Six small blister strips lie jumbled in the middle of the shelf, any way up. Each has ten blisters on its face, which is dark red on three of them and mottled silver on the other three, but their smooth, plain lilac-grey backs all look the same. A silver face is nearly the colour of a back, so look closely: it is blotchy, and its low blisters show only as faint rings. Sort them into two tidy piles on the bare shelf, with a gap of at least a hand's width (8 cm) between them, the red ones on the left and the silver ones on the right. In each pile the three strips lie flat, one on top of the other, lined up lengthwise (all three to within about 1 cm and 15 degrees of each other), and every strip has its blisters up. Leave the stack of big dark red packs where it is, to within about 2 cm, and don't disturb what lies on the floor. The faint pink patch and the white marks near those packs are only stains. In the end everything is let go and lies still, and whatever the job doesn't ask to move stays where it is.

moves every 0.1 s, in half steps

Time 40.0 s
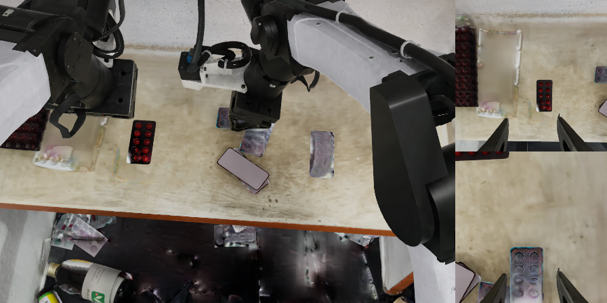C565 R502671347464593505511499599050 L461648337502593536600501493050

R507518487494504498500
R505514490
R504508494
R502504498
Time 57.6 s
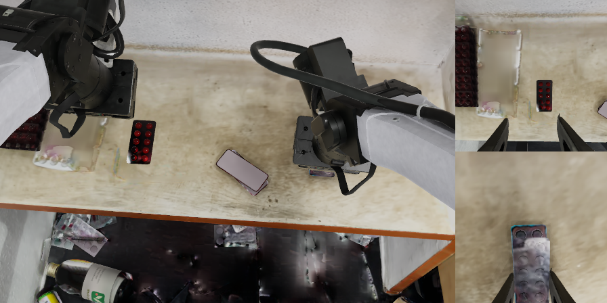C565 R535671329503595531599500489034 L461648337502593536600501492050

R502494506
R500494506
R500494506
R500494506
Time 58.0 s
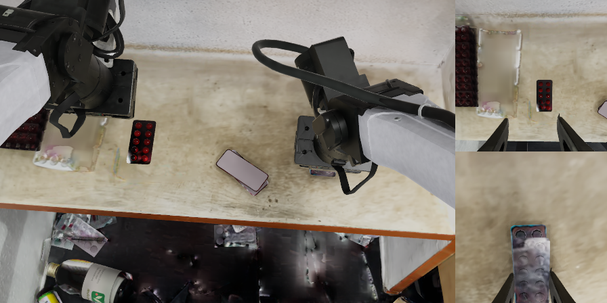C565 R535671329503595531599500490034 L461648337502593536600501492050

R500494506
R498494504
R498494504
R498494504
R498494504
R498496504
R498496504
R498496504
R498496504
R498496504
R498496504
R498496504
R498496504
R498496504
R498496504
R498496504502502500517
R498496504502502500517
R500496504502502500515
hold
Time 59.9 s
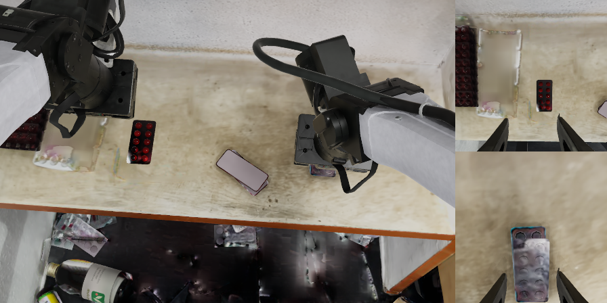C565 R535671330503595531599500489050 L461648337502593536600501492050

hold
hold
R500480500
R500460500
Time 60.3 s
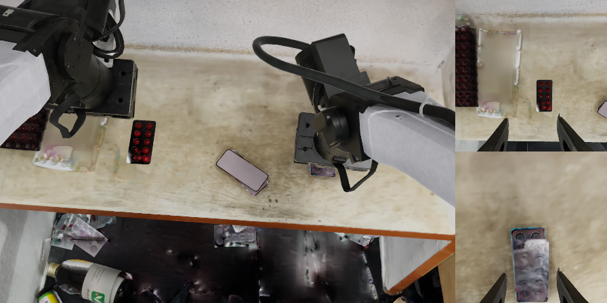C565 R535670330504595531599500489050 L461648337502593536600501492050

R492448497502484500500
R482444495504468502500
R465456488502456502500
R453470483500448502500
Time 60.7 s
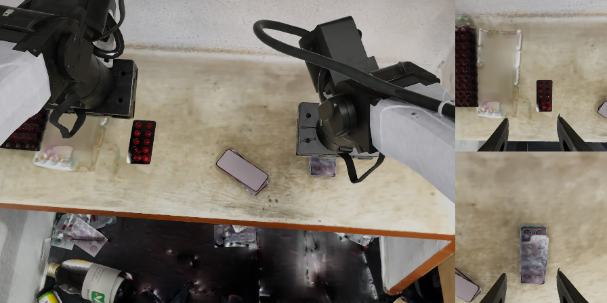C565 R533662330501594534600500499050 L461648337502593536600501492050

R440484478498442502500
R438488474498440502500
R436492474498440502500
R436492474500440502500
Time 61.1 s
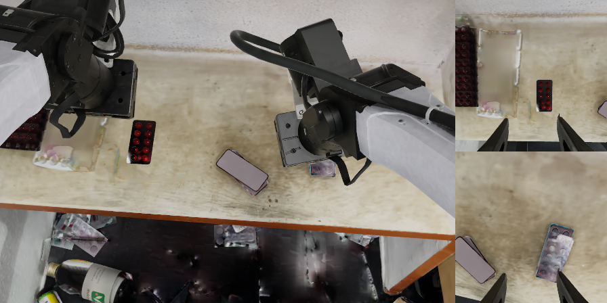C565 R526661328493594533597499524050 L461648337502593536600501492050

R436496474500440502500
R436500474500440504500
R436504476500440504500
R436510476500440504500
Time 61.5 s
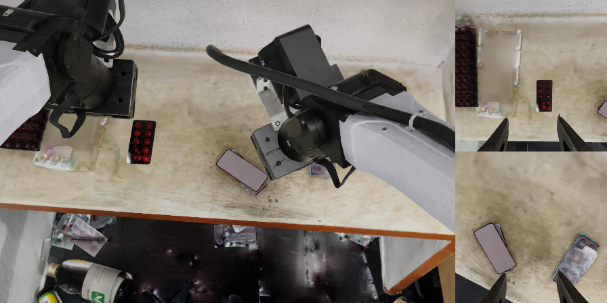C565 R517661326484594531587499549050 L461648337502593536600501492050

R453512481498456502500
R459520481496458502500
R463526481496460500500
R460528479496460500500
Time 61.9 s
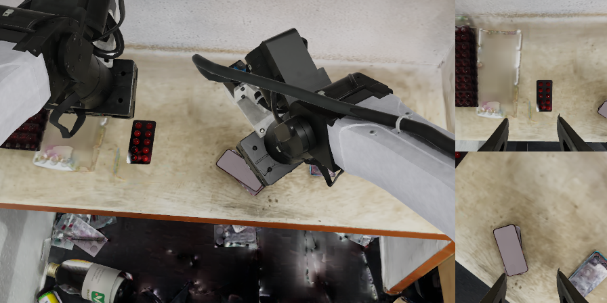C565 R512662325479593529577498563050 L461648337502593536600501492050

R469524480494468500500
R477528482494472502500
R479528483494474502500
R481532481492472501500
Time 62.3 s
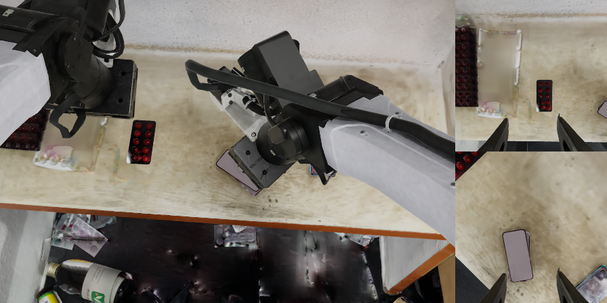C565 R509663325475593528571497571050 L461648337502593536600501492050

R482538475490472501500
R480536477492472501500
R482532477492474501500
R488530475492480501500
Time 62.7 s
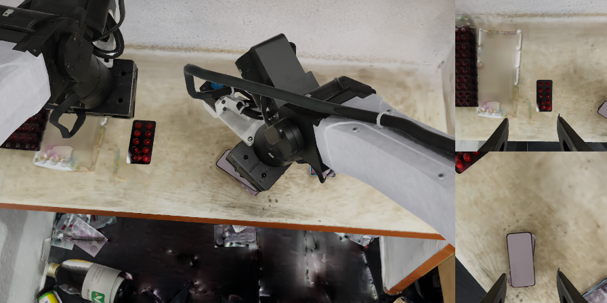C565 R508665325473593526564497577050 L461648337502593536600501492050

R488526477492484501500
R490524477492488501500
R492524474490490501500
R494524476490490501500
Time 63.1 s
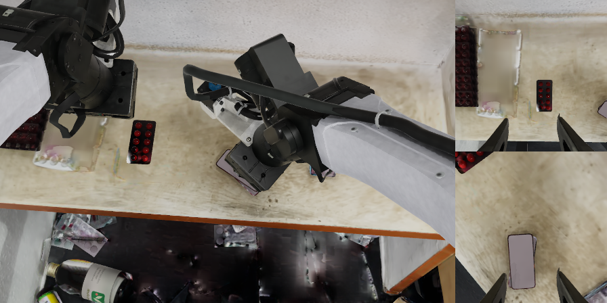C565 R507665325473593526563497578050 L461648337502593536600501492050

R494526476490490501500
R496524478492492499500
R499520480492494499500
R501512488
